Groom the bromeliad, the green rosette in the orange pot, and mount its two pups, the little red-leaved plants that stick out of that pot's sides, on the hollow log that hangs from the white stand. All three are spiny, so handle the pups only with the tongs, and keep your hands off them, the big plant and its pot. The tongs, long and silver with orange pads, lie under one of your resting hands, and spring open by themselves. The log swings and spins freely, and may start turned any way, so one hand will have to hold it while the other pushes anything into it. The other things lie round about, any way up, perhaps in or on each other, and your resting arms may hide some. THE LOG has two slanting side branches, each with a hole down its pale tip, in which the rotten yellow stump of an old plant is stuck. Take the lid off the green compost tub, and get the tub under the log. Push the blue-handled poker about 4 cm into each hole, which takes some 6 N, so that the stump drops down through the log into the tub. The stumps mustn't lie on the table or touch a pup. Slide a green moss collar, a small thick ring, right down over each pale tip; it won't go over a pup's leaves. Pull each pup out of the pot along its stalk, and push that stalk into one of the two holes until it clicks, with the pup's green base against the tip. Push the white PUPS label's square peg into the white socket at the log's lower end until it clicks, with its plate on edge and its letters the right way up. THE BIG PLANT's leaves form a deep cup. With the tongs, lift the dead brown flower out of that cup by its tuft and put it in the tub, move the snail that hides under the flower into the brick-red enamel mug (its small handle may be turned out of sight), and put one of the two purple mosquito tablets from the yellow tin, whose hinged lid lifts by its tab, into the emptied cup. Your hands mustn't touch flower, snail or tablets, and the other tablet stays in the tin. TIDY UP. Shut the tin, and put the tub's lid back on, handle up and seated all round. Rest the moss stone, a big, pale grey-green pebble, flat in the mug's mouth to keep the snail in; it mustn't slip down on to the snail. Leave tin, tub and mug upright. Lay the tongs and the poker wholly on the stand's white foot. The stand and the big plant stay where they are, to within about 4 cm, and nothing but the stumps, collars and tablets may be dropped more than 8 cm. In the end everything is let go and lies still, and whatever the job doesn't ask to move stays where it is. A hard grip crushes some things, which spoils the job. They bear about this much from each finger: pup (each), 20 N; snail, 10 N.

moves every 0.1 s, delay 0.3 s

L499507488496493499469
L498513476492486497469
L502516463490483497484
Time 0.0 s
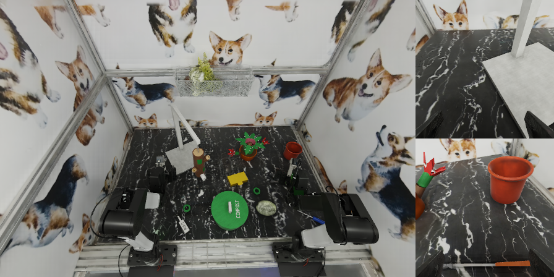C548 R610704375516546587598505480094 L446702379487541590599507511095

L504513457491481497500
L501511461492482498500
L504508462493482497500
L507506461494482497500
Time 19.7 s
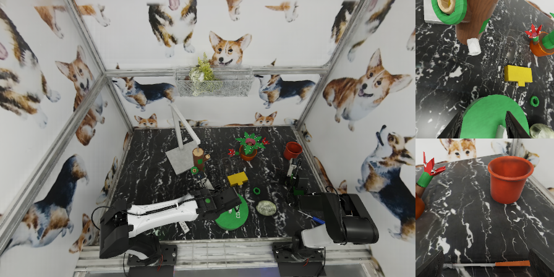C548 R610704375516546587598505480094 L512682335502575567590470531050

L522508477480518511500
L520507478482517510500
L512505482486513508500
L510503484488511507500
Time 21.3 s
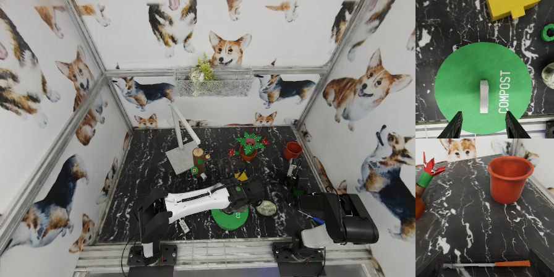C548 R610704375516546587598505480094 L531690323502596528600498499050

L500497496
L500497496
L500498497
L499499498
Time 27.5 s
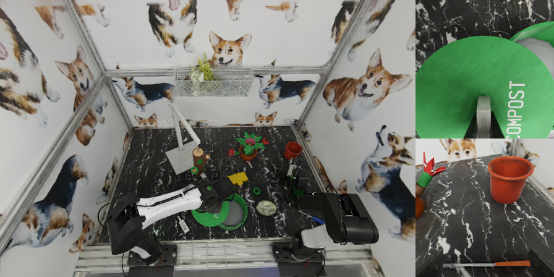C548 R610704375516546587598505480094 L507696324503597524595504470012

L471499501500519497500
L470498502501520496500
L469498504501522496500
L472500504501519496500
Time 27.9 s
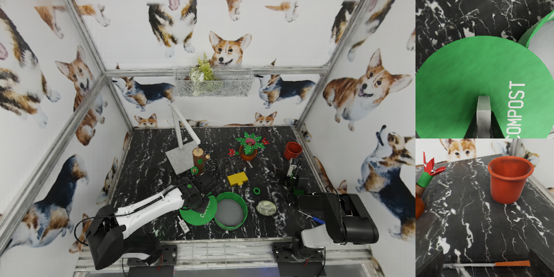C548 R610704375516546587598505480094 L494696325506597521591503458012

L473499506502520496500
L473500507502521496500
L475500507502519496500
L474499509503519496500
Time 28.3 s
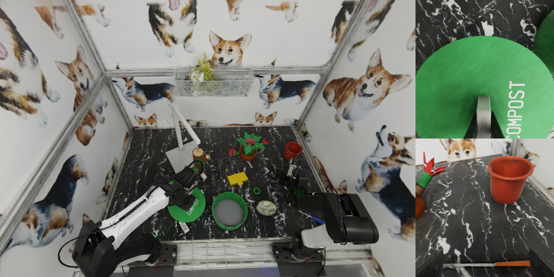C548 R610704375516546587598505480094 L481695328510598520585503447012

L475498511503520496500
L476498512504519495500
L475498513504517496500
L475497516504516496500
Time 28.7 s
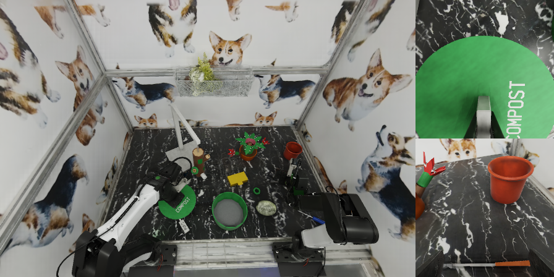C548 R610704375516546587598505480094 L470696331512598518578502438012

L477495517504514496500
L478494522506510496500
L480494524508507496500
L487500522509505496500
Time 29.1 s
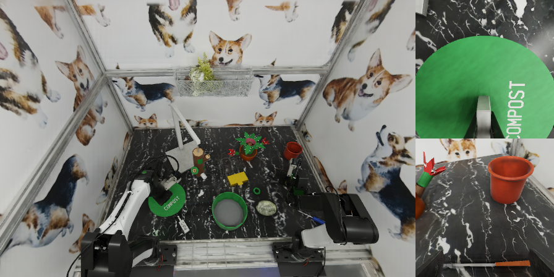C548 R610704375516546587598505480094 L458697334514598515573500431012

L494505521509504497500
L502515517509504497500
L505525513507503497500
L506532506505502496500
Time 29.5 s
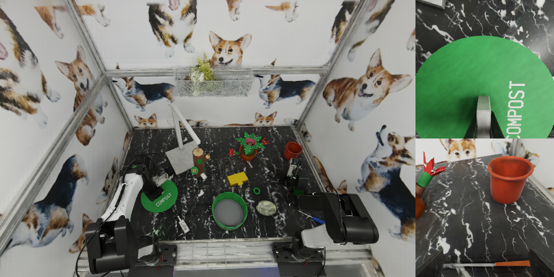C548 R610704375516546587598505480094 L449697338515598515571500429012

L506530506505501496500
L506524508506501496500
L506518509506501496500
L506515508505501496500
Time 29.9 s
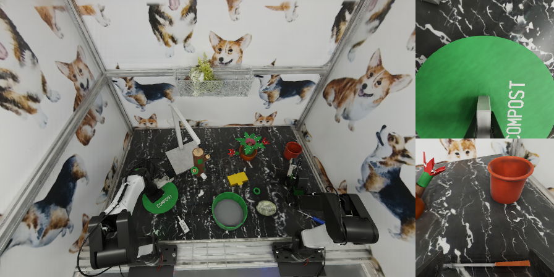C548 R610704375516546587598505480094 L449706339515598515569500428012

L506512507505501496500
L506509505505501496500
L506508504504501496500
L506508504504501496500
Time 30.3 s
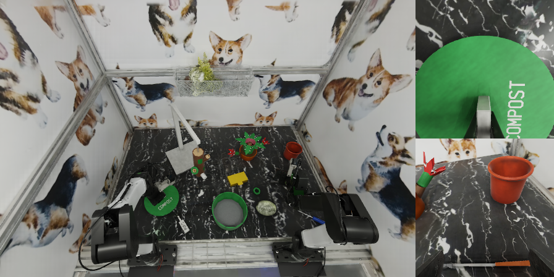C548 R610704375516546587598505480094 L449712339516598515569500428012

L506510503503501496500
L507510502503500496500
L507507502503500496500
L506504503504500496500
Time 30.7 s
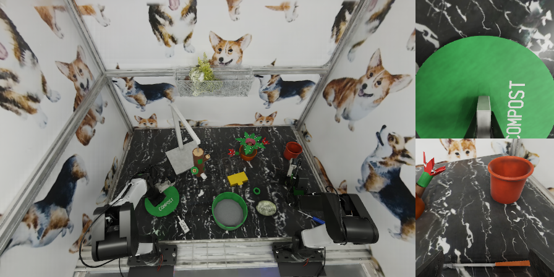C548 R610704375516546587598505480094 L449715339516598515569500427012

L506502504504500496500
L506501503503500496500
L507501503503500496500
L507501502503500496500
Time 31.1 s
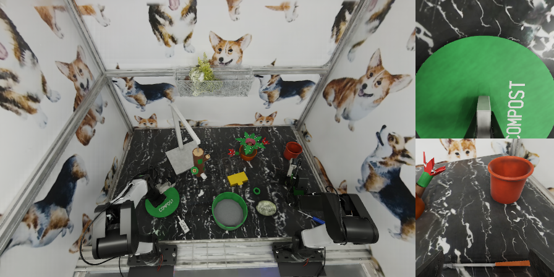C548 R610704375516546587598505480094 L449717339516598515569500427012

L506501502503500497500
L504499502502500498500
L502498502
L501498501
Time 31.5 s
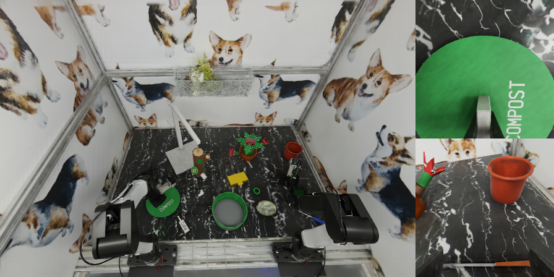C548 R610704375516546587598505480094 L449717339517597516569500427012

L501498501
hold
hold
hold
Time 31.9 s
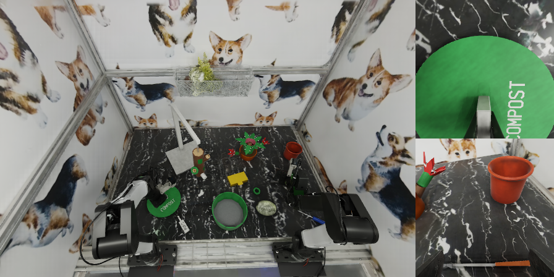C548 R610704375516546587598505480094 L450717339519597517568499427012

hold
hold
hold
L499500500500500500529
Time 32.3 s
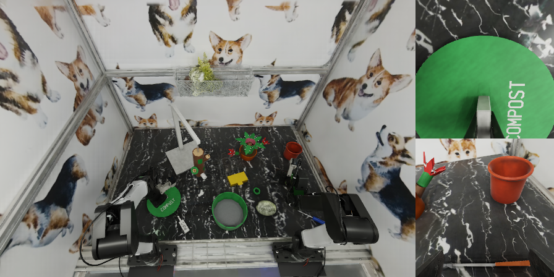C548 R610704375516546587598505480094 L450717339519597517569500428012

L499500500500500500529
L499500500500501500518
hold
hold
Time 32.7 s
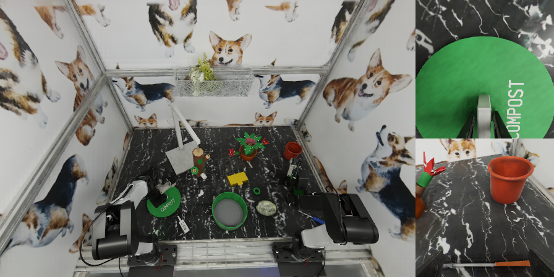C548 R610704375516546587598505480094 L450717339519597518569500428031

hold
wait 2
L500489493498500499500
L499478486495500499500
L499468486496498500500
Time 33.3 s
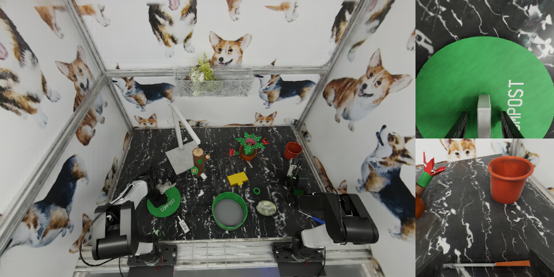C548 R610704375516546587598505480094 L450717339519597518569500427040

L499464489498496500500
L507470483496493500500
L513477475493490500500
L521481469492488501500
